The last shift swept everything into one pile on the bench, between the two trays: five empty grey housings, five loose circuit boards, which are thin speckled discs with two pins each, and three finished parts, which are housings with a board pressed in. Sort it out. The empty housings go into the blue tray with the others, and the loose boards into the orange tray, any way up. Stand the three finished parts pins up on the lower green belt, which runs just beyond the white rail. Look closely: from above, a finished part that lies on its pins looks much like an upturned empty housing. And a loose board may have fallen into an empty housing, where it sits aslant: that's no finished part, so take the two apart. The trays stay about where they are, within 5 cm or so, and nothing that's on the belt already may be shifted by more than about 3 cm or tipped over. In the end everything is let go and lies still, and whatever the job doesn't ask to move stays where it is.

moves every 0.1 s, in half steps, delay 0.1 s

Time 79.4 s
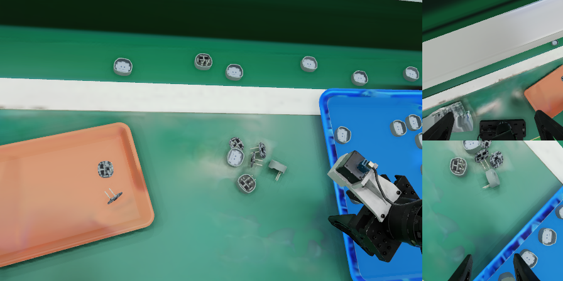C564 R589664293466586538565492576049 L427604322513588545596500473094

R413482554549514543500
R421480549547512539500
R431478542540510536500
R436478538538510532500
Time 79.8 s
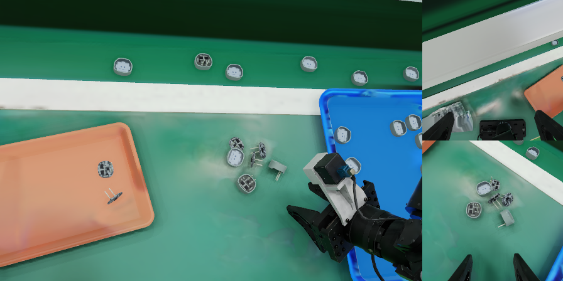C564 R575666296454572552572496570049 L427604322513588545596500473094

R446480531532506528500
R451484523525504522500
R465484520521502517500
R473484516519500513500
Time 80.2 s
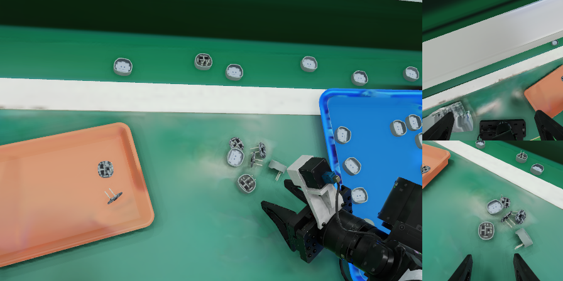C564 R567668297448563558574501567049 L427604322513588545596500473094

R479486509515500509500
R478490503513498509500
R482490503512496505500
R486486505512496503500
